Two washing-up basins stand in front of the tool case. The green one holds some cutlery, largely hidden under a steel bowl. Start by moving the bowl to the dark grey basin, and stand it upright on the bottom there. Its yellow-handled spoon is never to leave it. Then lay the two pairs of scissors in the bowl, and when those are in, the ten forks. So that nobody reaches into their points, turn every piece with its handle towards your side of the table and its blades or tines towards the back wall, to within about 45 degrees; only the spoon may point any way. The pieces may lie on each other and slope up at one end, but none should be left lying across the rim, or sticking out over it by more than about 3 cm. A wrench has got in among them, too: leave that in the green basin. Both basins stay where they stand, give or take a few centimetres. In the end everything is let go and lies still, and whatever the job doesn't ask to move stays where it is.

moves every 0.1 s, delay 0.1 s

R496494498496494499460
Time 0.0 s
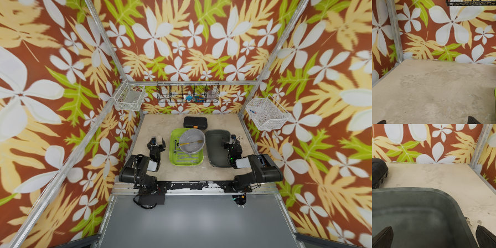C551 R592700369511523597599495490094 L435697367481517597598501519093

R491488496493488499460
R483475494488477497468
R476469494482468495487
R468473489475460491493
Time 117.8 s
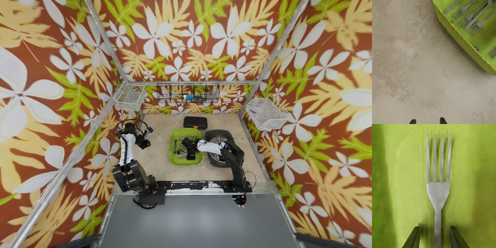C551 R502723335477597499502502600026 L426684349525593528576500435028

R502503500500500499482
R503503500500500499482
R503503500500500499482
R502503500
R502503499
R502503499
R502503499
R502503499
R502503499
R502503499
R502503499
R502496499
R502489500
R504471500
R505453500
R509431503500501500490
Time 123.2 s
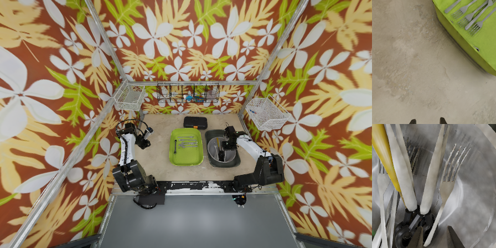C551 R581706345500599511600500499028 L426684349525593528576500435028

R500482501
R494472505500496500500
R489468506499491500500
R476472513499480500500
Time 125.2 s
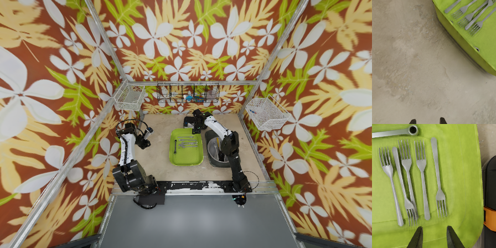C551 R514696382465594507511497599028 L426684349525593528576500435028

R498510487494494501500
R497510489494495501500
R498510489494496500500
R498510491495497500500
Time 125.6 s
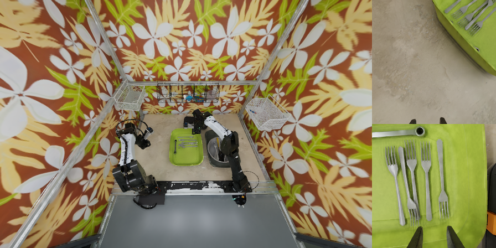C551 R513696380464593504507498600028 L426684349525593528576500435028

R499509494496498500500
R499507496497499500500
R500506497
R500504498
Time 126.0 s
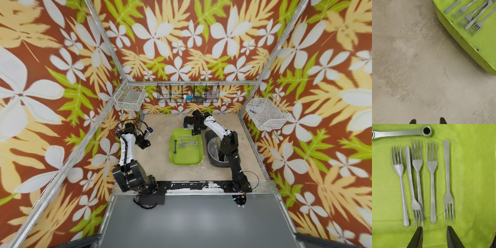C551 R513698379464593500505501600028 L426684349525593528576500435028

R501503499
R501502499
hold
hold
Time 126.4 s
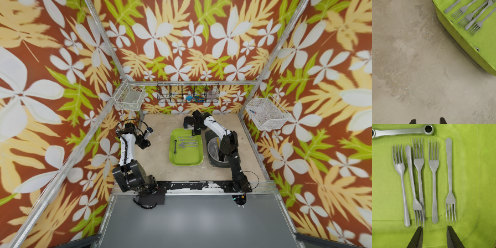C551 R513699378464593499505503600028 L426684349525593528576500435028

hold
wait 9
R500511502
R500523502501499500500
R497539503
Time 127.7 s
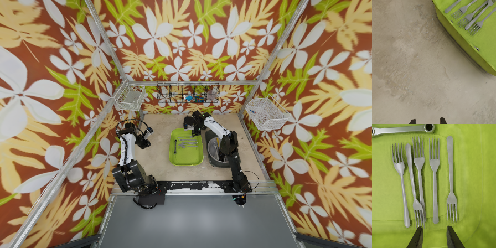C551 R513702378465594498505504600028 L426684349525593528576500435028

R493544506503498501500
R487538509505498502500
R484533510505498503500
R485526510504499502500
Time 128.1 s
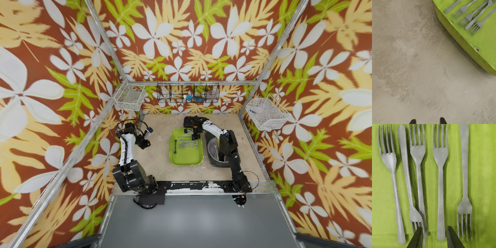C551 R513715376466594496504505600028 L426684349525593528576500435028

R489521508503500501500
R493516506
R495515504
R498514503
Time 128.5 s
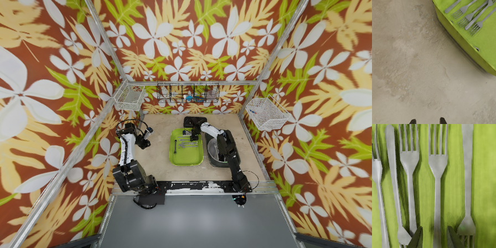C551 R509721378464593498502503600028 L426684349525593528576500435028

R499514502
R500511502
R500508502
R500506502
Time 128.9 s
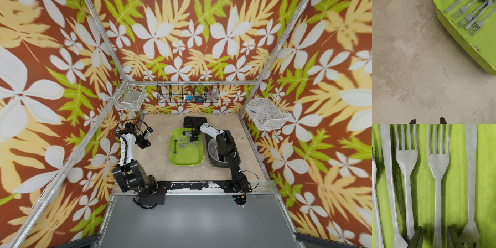C551 R509723378464593499502502600028 L426684349525593528576500435028

R500507502
R501507501
R501507501
R501506501
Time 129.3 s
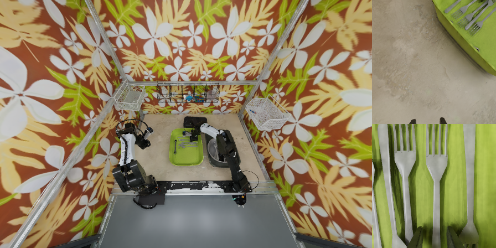C551 R509723378464593499502502600028 L426684349525593528576500435028

R501505501
R501505501
R501505501
R501505501
R501505501500500499472
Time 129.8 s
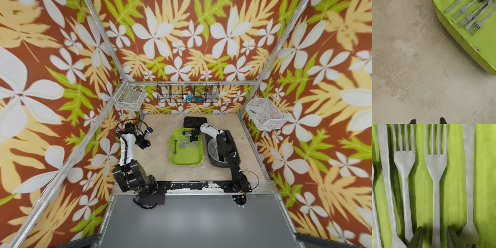C551 R509723378464593499503502600028 L426684349525593528576500435028

R501505501500500499472
R501505497499499499484
R501505497498499499484
R501505497498499499484
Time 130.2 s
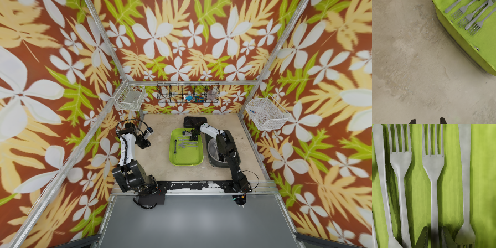C551 R509723379464593500503501600016 L426684349525593528576500435028

R502505497
R501504497
R501505497
R501504497
R501504497
R501504497
R501505497
R501504498
R502498498
R502491498
R505474499
R508456499
R515434499500501500490
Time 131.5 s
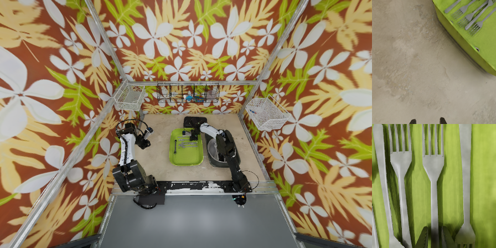C551 R509722378465594498503503600016 L426684349525593528576500435028

R520417500502502502490
R533417494502509502490
R546416491503516502490
R560428484504528501490
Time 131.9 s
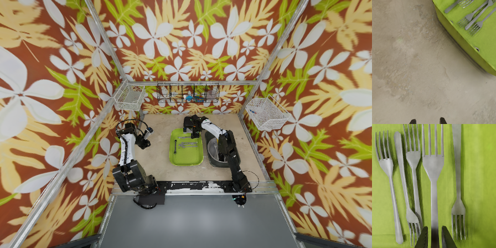C551 R514709378467594497507505600016 L426684349525593528576500435028

R568444479504537500490
R574461475503544499490
R570468480505548500490
R567471480507549501490
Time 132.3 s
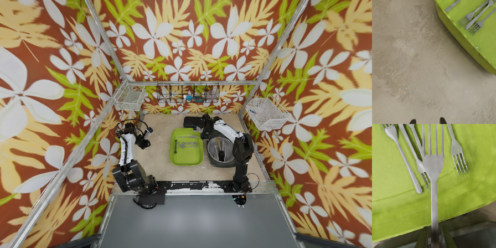C551 R536699368474596505541506591016 L426684349525593528576500435028

R566472478508550501490
R565475474508550501490
R564477470507551500490
R562482465506550500490
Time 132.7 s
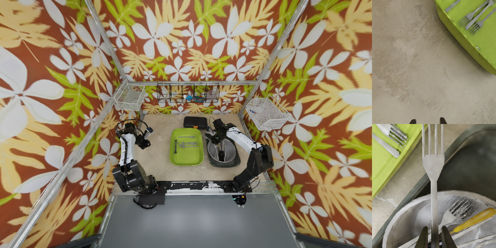C551 R557697356485598516579503561016 L426684349525593528576500435028

R561487461505550500490
R552497463505544500490
R544505466504538500490
R528513478504526501490
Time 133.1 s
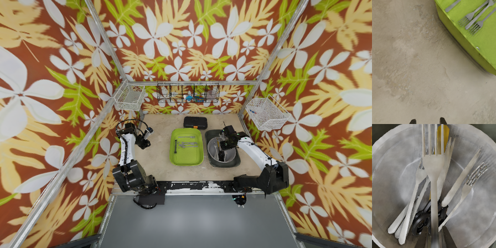C551 R575698343496598521598500519016 L426684349525593528576500435028

R518516490505517501490
R508510502507510501490
R504503509509506501490
R504497508508504501490
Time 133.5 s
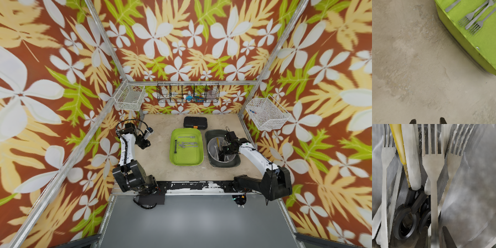C551 R580706337500598519600500502016 L426684349525593528576500435028

R504495504506503501490
R504493502505502501514
R504492501505502501510
R504492500504502500508
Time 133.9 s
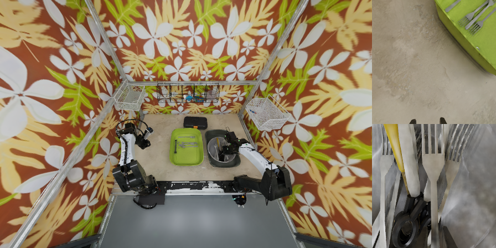C551 R580707338500598521600500501022 L426684349525593528576500435028

R503491502505501501500
R503491502505501501500
R502493502504501500500
R500497501
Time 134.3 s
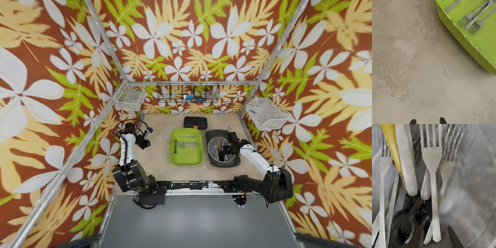C551 R581705338500597524600500499026 L426684349525593528576500435028

hold
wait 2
R500492501 L508503509500504500500
R500484501 L516506518500507500500
R504470498501499500500 L531511534499513500500
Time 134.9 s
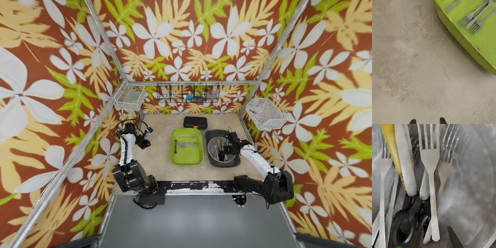C551 R581705338501597525600500499026 L427684349525593528575500434028

R508456496 L540514547500517500500
R517449487504496501500 L548513555501520501500
R526449478504494500500 L552513557503520501500
R531455468503491500500 L557512554503520501500
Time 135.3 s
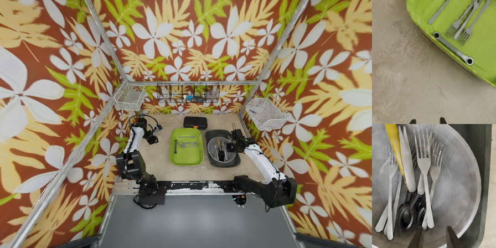C551 R585693338501595530600500497026 L441690361531593519559496419028

R531458465502489500500 L561513550503519501500
R523466469501487501500 L564514544502518500500
R514473475501486501500 L567514540502518500500
R501484484499486502500 L567515534501517500500
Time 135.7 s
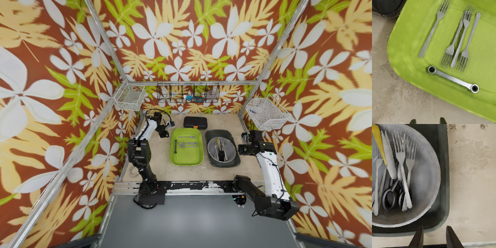C551 R598680330503593536600499496026 L462694375535593512538498408028

R494491491499488502500 L567515530501517500500
R492494497500490502500 L556514521500514501500
R493494499501493502500 L544512516500511501500
R494493500501495502500 L524509507499506501500
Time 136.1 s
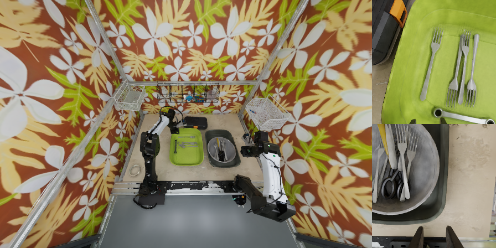C551 R599679326500594534600499503026 L484698385538592508521500402028

R494493501501496502500 L510506503498503501500
R495494501501497502500 L503505500
R497497501 L502505501
L502506501
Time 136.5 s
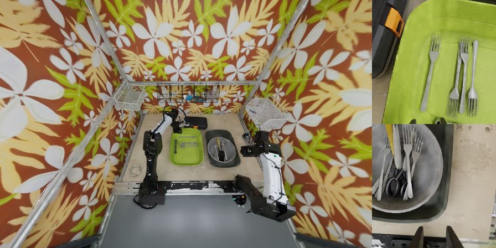C551 R598677326497594535600500507026 L487698386538592507518500402028

L502507501
L501506501
L501504501
hold
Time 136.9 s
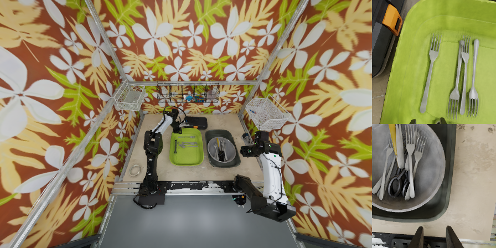C551 R598677326496594535600501508026 L488700386537593505518499402028

hold
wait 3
L508510500
L516521501
L525539502
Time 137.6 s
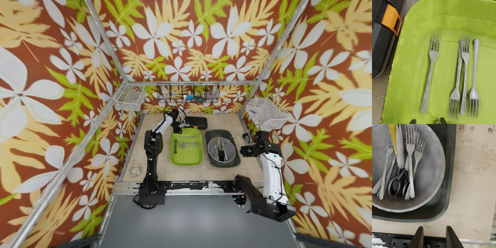C551 R598677326496594535600501508026 L489701386537593505516499401028

L529555503499500500500
L524556504
L519549507
L512532508502496499500
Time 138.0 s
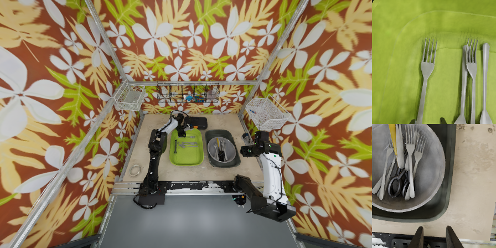C551 R598677326496594535600501508026 L497716385536593502513497401028

L508521508503496499500
L505517505502497499500
L504517502
L502518499
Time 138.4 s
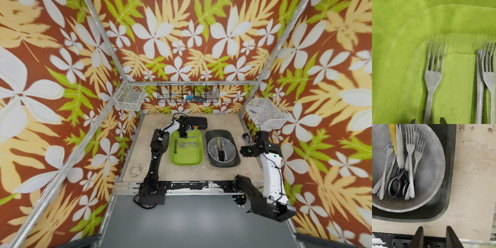C551 R598677326496594535600501508026 L500721387537593505514500401028

L500517497
L499513497
L499511497
L499511497
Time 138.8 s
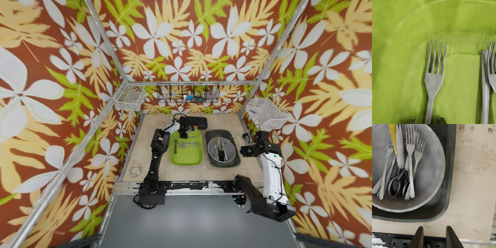C551 R598677326496594535600501508026 L500723387537593505514500401028

L499511497
L499510497
L499511497
L499511497
L499510497
L499511497
L499511497
L499511497499498500472
L499511497499498500472
L498510496498498500481
L498510496498498501482
